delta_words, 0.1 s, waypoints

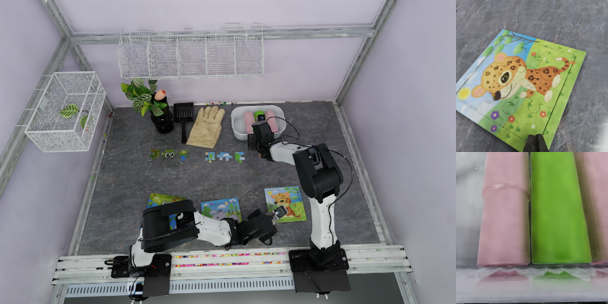R 136 928 657, -3 68 73, 100 -1 6, 66. L 168 932 296, 66 57 49, 52 13 -85, 0. Camera 970, 0 85 53, 100 0 0

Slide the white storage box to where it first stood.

R right 2 up 2 away 9 tipaway 2 open 1 L up 1 tipaway 0
